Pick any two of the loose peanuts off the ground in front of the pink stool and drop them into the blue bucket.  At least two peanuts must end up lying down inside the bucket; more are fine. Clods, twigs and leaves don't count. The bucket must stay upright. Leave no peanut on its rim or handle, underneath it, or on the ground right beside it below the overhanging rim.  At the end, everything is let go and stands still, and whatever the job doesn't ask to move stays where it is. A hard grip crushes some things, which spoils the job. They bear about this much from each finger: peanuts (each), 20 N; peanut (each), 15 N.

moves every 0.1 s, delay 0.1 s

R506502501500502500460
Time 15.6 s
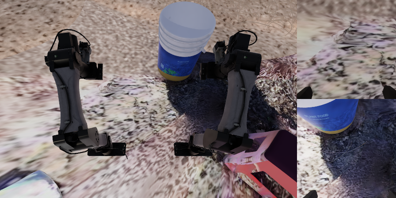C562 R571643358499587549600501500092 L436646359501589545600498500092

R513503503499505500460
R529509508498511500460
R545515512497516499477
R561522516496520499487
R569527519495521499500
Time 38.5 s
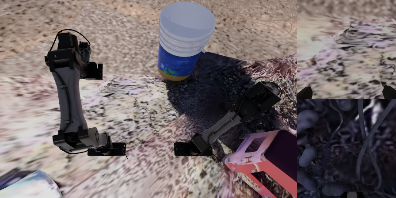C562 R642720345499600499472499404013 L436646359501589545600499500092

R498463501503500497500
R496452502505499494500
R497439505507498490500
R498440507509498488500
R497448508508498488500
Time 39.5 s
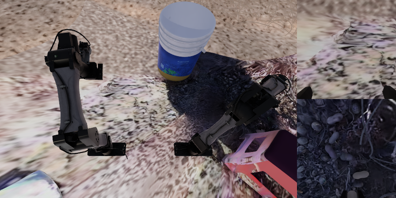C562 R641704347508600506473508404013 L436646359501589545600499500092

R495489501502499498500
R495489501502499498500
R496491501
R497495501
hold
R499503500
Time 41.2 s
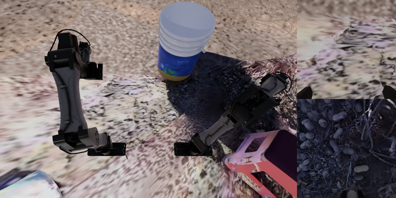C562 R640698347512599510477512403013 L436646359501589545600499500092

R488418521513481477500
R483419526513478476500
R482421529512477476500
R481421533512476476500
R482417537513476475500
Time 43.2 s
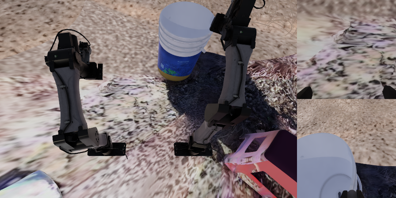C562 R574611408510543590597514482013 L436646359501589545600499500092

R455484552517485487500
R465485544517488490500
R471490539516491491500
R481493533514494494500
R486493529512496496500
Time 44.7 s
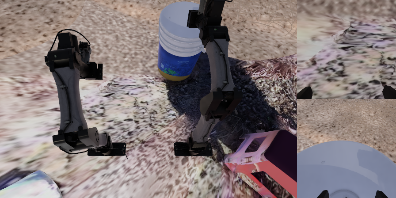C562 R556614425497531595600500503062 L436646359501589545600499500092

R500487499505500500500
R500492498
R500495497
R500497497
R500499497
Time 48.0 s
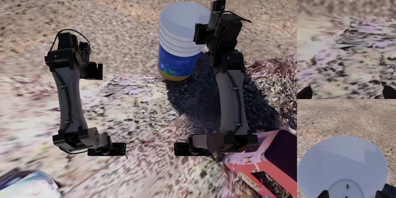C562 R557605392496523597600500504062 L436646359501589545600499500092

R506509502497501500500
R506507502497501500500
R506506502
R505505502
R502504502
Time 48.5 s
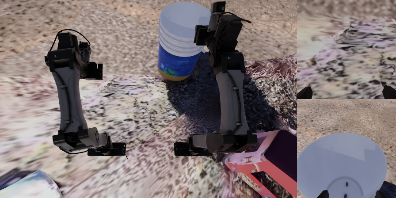C562 R558607392496525597600500504062 L436646359501589545600499500092

R501502503
R500501503
R500501503
R500500503
R500500503
R500500503
R500500502
hold
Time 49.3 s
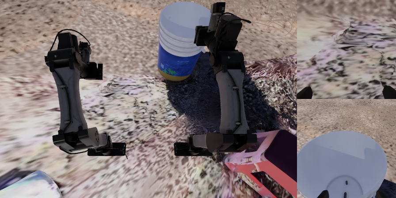C562 R558608392497527596600500504062 L436646359501589545600499500092

R500497500
R500497500
R500497500
R500497500
R500498500
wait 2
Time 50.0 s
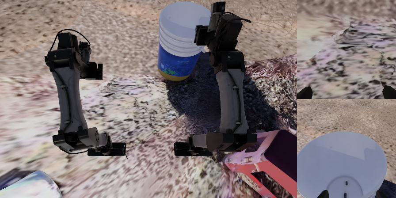C562 R558608392497526596600500504062 L436646359501589545600499500092

hold
hold
hold
hold
hold
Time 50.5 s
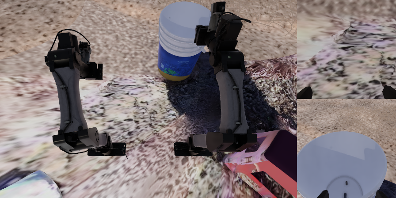C562 R558608392497526596600500504062 L436646359501589545600499500092

done
